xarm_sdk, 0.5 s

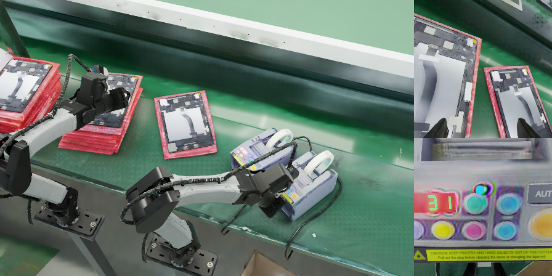R 216 -405 101, 43 -29 -85, -56 -83 -1, 16. L 371 165 185, 81 0 -59, 28 -89 37, 65. Camera -379 -421 1203, 55 21 -81, 33 -94 -1
right.set_servo_cartesian([215.7, -404.5, 101.2, -179.6, -31.4, -34.5])
right.set_gripper_position(146)
left.set_servo_cartesian([371.5, 165.5, 184.7, 147.6, -45.9, 41.8])
left.set_gripper_position(593)

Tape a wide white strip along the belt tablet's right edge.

right.set_servo_cartesian([215.9, -404.8, 101.4, -179.6, -31.3, -34.5])
right.set_gripper_position(8)
left.set_servo_cartesian([371.5, 165.5, 184.9, 147.6, -46.0, 41.8])
left.set_gripper_position(597)
